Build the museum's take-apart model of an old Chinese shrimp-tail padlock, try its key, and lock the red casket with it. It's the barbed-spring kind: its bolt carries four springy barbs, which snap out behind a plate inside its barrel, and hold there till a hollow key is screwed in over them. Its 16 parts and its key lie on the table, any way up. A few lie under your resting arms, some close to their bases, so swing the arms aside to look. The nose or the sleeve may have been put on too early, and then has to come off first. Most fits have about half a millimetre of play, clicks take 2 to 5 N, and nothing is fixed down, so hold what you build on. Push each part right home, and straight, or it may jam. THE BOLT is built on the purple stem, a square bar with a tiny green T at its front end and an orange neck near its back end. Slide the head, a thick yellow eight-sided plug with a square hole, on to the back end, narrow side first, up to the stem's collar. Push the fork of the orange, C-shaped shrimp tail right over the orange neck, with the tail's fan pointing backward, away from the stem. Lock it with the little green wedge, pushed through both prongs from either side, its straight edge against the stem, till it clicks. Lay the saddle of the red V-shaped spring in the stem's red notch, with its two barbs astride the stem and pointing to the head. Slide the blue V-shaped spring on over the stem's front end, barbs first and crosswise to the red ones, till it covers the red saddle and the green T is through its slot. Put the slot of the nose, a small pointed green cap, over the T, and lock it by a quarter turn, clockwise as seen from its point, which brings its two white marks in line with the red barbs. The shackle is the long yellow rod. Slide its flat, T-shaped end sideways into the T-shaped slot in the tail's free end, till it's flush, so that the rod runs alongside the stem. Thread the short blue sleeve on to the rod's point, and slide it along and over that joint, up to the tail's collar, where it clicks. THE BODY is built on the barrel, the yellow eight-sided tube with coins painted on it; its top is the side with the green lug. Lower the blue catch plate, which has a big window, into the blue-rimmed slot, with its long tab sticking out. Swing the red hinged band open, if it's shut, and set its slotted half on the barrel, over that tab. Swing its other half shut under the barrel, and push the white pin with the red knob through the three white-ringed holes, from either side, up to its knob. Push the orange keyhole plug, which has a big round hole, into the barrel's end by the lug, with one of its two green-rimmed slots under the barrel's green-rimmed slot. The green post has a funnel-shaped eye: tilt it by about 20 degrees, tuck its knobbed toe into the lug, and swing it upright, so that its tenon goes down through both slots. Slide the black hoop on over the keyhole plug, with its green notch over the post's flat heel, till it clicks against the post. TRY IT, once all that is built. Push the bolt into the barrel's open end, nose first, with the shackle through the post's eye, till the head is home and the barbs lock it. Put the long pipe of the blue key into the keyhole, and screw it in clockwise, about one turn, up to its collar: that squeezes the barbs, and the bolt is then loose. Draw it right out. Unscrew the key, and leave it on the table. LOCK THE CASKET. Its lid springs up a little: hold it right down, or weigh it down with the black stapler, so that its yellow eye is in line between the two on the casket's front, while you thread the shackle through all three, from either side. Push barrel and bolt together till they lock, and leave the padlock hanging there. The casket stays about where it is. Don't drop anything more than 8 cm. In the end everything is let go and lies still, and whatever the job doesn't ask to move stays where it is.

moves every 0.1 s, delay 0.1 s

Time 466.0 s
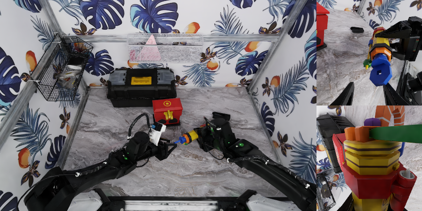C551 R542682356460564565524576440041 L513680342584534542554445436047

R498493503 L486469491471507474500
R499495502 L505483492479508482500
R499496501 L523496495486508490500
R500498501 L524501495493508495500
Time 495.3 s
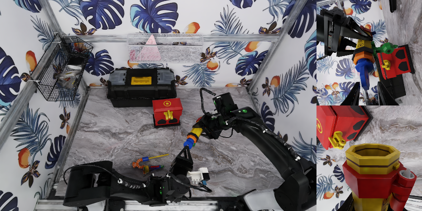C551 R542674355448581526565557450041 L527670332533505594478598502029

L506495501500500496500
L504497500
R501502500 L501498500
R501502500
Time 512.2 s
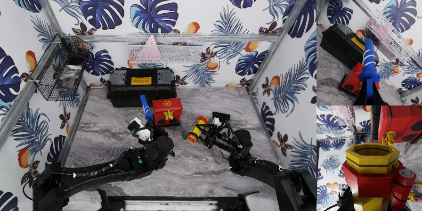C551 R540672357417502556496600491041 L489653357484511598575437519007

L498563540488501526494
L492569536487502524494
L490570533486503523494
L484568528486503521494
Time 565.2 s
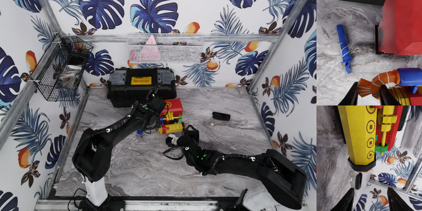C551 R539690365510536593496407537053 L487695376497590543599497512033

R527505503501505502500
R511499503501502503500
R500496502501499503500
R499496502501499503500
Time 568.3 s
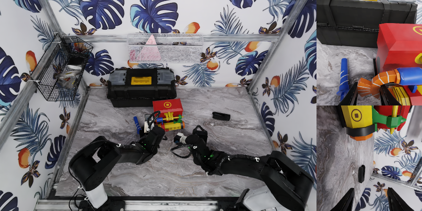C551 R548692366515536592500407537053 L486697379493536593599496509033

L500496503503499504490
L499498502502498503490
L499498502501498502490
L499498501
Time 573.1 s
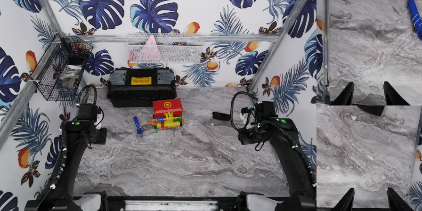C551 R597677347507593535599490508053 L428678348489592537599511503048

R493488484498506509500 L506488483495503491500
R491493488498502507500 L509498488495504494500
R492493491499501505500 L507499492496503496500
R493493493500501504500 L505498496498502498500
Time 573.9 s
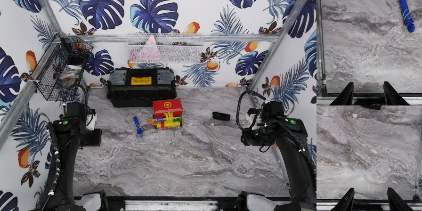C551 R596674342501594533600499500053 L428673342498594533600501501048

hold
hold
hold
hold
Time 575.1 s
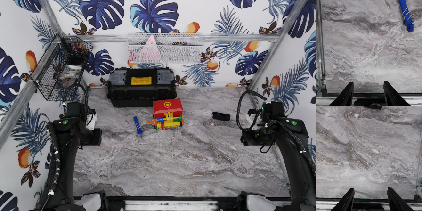C551 R596673341500594533600500500053 L428673342499595532600501500048

hold
hold
hold
hold
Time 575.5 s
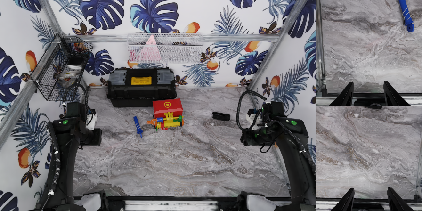C551 R596673341500595533600500500053 L428673342499595532600501500048

done
